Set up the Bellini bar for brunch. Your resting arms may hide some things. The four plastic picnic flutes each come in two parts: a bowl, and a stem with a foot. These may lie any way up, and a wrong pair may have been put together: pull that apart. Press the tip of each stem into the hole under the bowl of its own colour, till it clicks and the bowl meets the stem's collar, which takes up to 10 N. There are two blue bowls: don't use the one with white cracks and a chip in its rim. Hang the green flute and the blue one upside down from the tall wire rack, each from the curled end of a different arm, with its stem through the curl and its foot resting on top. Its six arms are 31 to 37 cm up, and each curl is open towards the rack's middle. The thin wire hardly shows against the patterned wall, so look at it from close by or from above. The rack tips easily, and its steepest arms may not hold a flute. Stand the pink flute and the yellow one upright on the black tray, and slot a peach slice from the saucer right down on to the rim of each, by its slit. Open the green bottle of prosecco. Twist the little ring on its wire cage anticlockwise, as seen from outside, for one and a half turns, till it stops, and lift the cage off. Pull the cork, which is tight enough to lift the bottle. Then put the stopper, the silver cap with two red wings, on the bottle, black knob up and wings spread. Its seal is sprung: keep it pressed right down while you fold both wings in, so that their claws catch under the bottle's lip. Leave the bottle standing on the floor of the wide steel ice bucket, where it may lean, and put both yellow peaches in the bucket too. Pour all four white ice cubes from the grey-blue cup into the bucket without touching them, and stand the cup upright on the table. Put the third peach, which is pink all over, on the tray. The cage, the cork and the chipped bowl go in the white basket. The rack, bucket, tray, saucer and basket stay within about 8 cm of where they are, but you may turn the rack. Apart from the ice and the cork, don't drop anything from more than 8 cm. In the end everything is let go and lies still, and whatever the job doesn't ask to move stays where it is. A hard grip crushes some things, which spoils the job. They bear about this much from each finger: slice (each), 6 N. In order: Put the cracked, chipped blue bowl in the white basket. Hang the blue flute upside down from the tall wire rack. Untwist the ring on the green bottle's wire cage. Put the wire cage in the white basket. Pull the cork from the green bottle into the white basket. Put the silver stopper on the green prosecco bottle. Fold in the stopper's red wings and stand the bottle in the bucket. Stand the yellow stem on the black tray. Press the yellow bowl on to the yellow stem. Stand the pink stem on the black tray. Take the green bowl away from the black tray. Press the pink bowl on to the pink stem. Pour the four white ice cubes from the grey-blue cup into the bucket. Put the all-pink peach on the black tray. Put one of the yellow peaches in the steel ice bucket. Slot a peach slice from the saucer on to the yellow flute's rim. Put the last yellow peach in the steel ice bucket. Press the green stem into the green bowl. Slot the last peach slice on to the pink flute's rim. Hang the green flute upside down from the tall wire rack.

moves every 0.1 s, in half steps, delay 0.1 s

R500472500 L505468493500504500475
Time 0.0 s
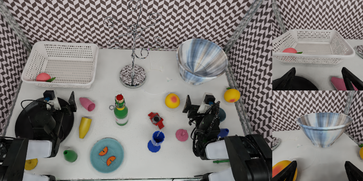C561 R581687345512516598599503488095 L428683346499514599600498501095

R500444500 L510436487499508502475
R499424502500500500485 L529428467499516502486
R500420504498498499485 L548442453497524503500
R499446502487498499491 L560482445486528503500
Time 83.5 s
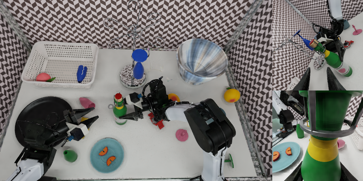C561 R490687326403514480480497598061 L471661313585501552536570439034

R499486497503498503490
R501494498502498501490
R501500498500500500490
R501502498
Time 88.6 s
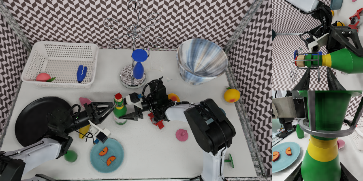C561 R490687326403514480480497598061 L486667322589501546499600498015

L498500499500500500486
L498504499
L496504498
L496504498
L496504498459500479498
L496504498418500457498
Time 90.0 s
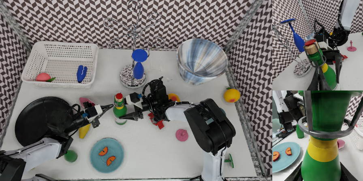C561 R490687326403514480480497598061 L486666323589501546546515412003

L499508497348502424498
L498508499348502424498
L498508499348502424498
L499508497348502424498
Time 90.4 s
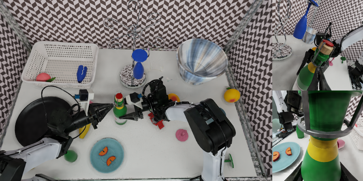C561 R490687326403514480480497598061 L486666324589501546537440429003

L499506497348502422498
L499506497348502422498
L499506497389502443498
L499506497430502465498
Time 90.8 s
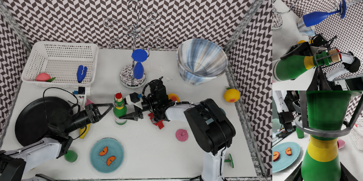C561 R490687326403514480480497598061 L486666324589500546508401486003

L497504497464502483531
L497504497480502492531
L497504497489500495521
L500504496493502497500
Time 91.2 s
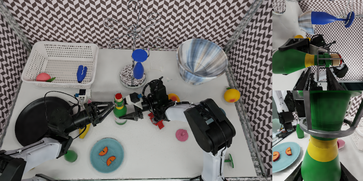C561 R490687326403514480480497598061 L486667324589501546501400500032

L499504497
L497504497
L497502497537500520500
L498502495578500541500
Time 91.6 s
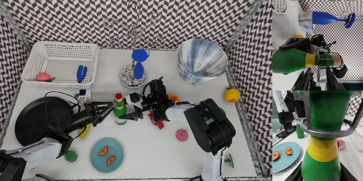C561 R490687326403514480480497598061 L486667324589501546502400499032

L498502495614500560500
L497502497631500570500
L498502495640502575500
L498502495643502577500
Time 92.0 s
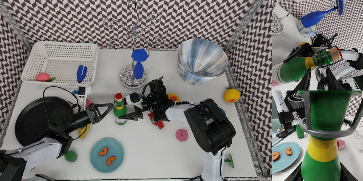C561 R490687326403514480480497598061 L486667324589501546529420448032

L498502495645500578500
L497500497648500577500
L497500497647500578500
L498500495649502579500
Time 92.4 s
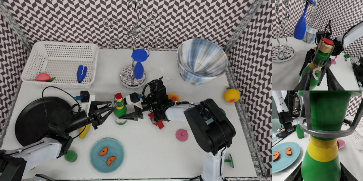C561 R490687326403514480480497598061 L486667324588502547546484413032

L498500495649502579500
L498500495647502578500
L497500497648500577500
L497500497648500577500
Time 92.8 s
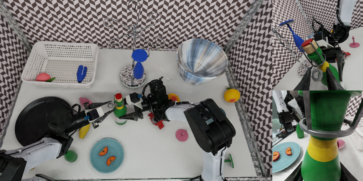C561 R490687326403514480480497598061 L486667323588502547537560429032

L497500497648500577500
L497502497647500578500
L497502497606500557468
L498502495565502536468
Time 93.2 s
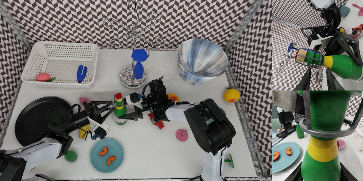C561 R490687326403514480480497598061 L486666323588501547507599485014

L498502495532502518487
L498502495516502509500
L497502497507500505500
L497504497
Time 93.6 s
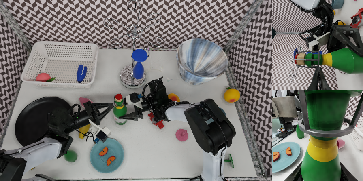C561 R490687326403514480480497598061 L486666323588501547500600498003

L497504497460502481498
L498502495419502460498
L498502495386502442498
L500502496366502431498
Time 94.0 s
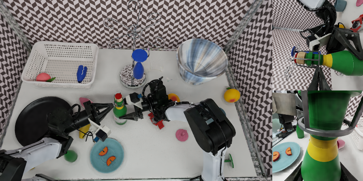C561 R490687326403514480480497598061 L486666323588501547513596474003

L497502497358502426498
L497502497354502424498
L497502497350502423498
L497502497350502423498
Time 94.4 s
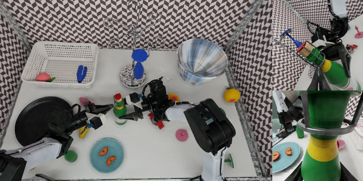C561 R490687326403514480480497598061 L486666323588501547540551424003

L499502497350502423498
L499502497350500423498
L499502497350500423498
L497502497350500423498
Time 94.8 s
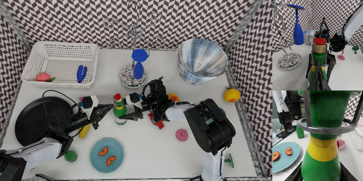C561 R490687326403514480479497598061 L486666323589501546545475414003

L497502497350502423498
L497502497350502423498
L497502497350502423498
L497502497350500423498
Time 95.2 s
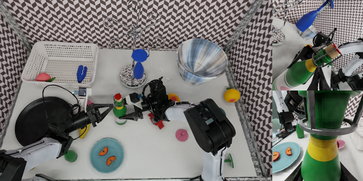C561 R490687326403514480480497598061 L486667323589501546524413456003

L497502497389500443498
L497502497430500465498
L497502497464500483531
L497502497480500492531
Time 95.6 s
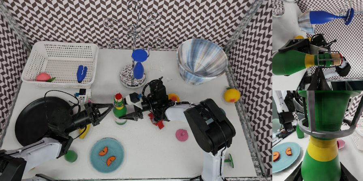C561 R490687326403514480480497598061 L486667323589501546502400497011

L497502497489500495521
L497500497494500498500
L497498497
L497498497
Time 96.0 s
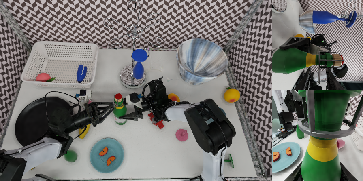C561 R490687326403514480480497598061 L486667323589501546501400501032

L497498497
L497498497
L497498497
L497498497
L497498497
L499498497
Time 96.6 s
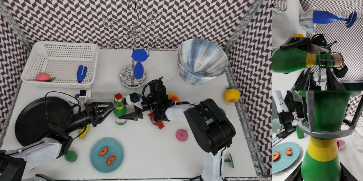C561 R490687326403514480480497598061 L486667323589501546501400502032

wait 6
L499500497539500521500
L499500497580500542500
L499500497614500558500
L499502497631500570500
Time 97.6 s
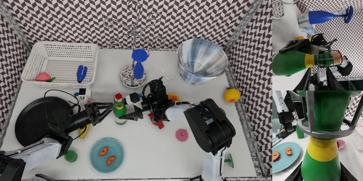C561 R490687326403514480480497598061 L486667323589501546513404476032

L499502497641500574500
L498502499646500576500
L498504499647500578500
L501504498649500579500
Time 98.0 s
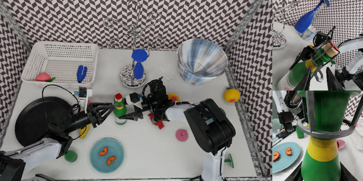C561 R490687326403514480480497598061 L486666323589502546540447425032

L501504498649500579500
L501504498649500579500
L498504499649500579500
L498504499649500579500
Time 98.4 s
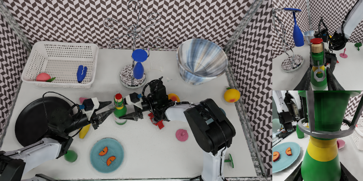C561 R490687326403514480480497598061 L486666323589502546545524414032

L498504499647500578500
L501504498647500578500
L501504498647500578500
L501504498647500578500
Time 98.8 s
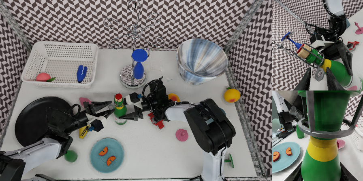C561 R490687326403514480480497598061 L486666323588501547523586454032

L498504499607500555468
L498504499568500535468
L499504497535500519486
L501504498518500510500
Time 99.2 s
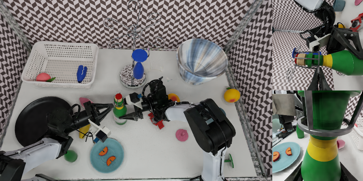C561 R490687326403514480480497598061 L486666323588501547502600495003

L501504498508500506500
L501504498
L498504499463500480498
L498504499422500459498
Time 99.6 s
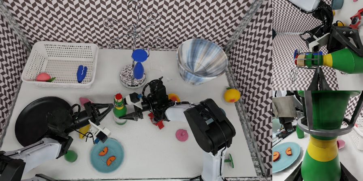C561 R490687326403514480480497598061 L486666323588501547501600496003

L498504499387500442498
L501504498370500433498
L501504498361500427498
L501504498354500424498
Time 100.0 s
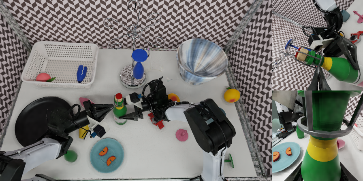C561 R490687326403514480480497598061 L486666323588501547527579446003

L498504499352500423498
L498504499350500423498
L498504499350500423498
L501504498351500421498
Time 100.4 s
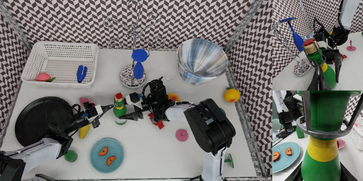C561 R490687326403514480480497598061 L486666323589502546546514412003

L501502498351500421498
L501502498350500423498
L498502499350500423498
L498504499352500423498
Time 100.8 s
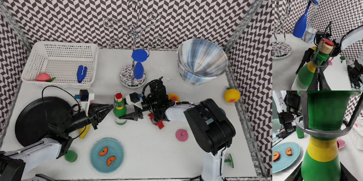C561 R490687326403514480480497598061 L486666323589502546537439430003

L500504500352500423498
L500504500352500423498
L500504500391500444498
L500504500432500465498
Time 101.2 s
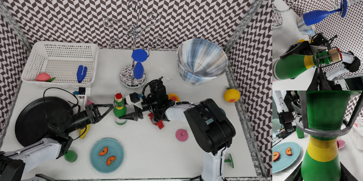C561 R490687326403514480480497598061 L486666323589501546508401486003

L500504500465500481498
L500504500482500490498
L500504500491500496498
L500504500
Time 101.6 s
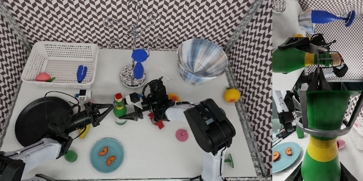C561 R490687326403514480480497598061 L486666323589501546501400500003

L500504500
L500504500
L500504500
L500504500
L500504500
L500504500
L500504500
L500504500
hold
L500494500
L500484500503500499498
L500474500
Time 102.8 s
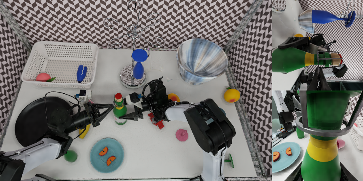C561 R490687326403514480480497598061 L486666323589501545501400501003

L500464500507500499498
L500456500510500498498
L501446503512500496498
L500436504515500495498
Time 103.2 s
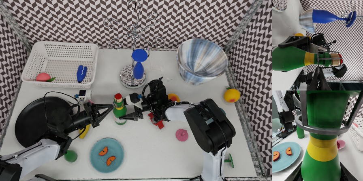C561 R490687326403514480479496598061 L486666322589503545501400504003

L502426505519500495498
L501420503517500496498
L501422503512500496498
L501424503507500499498
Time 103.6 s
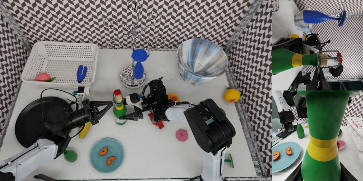C561 R490687326403514480479496598061 L486657323589498545499400497003

L501428503
L501450503
L501470503
L501486503
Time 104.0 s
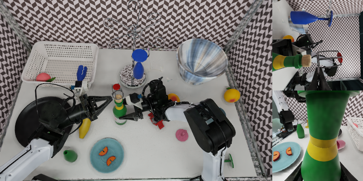C561 R490687326403514480479496598061 L486650323589497545499400496003

L501486503
L501482503
L499478502507500499498
L500478500507500499498
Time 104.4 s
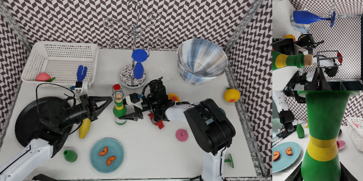C561 R490687326403514479479496598061 L486651323589499545500400498003

L500480500507500499498
L500480500507500499498
L500480500507500499498
L500480500507500499498
L500480500507500499498
L500480500507500499498
L500482500507500499498
L501488498
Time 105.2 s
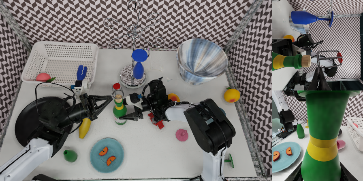C561 R490687326403514479479496598061 L486649323589497545499400496003

L500496500
hold
hold
L496464505499494502498
L492428510497490503498
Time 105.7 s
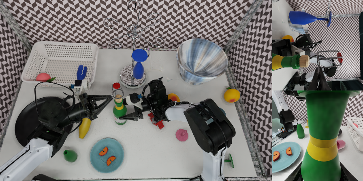C561 R490687326403514479479496598061 L486648323589497545499400496003

L471424529493482506498
L452450547488474508498
L438500565477470514498
L454534554473476513498
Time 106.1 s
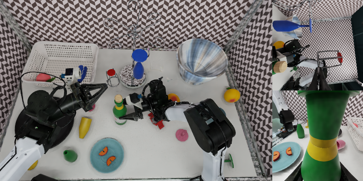C561 R490687326403514479479496598061 L480631328584496554500400493003

L454544554473478513498
L448548557475476513498
L434548570475472513498
L447538554481478509498
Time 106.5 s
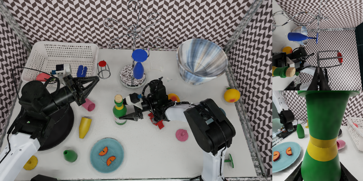C561 R490687326403514479479496598061 L472634336577505563505400502003

L451544551483478510498
L448548552482478512498
L435550564481474514498
L445542553485478511498
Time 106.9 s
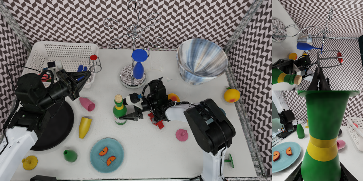C561 R490687326403514479479496598061 L464637344569513571509401509003

L447548549483478510498
L446552551482478512498
L436556560481474514498
L448550548485478511498
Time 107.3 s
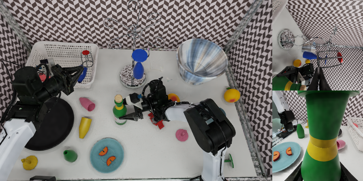C561 R490687326403514479479496598061 L456641351560520577512402516003

L449554546484478513498
L447558549482478512498
L436562560481474514498
L448556548484480513498
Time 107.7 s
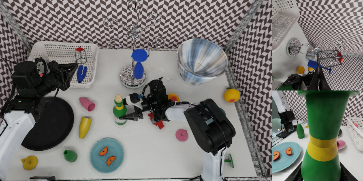C561 R490687326403514479479496598061 L448647359551527582515404523003

L447560545481478514498
L445560549481478514498
L437564558480474516498
L447562545482478512498
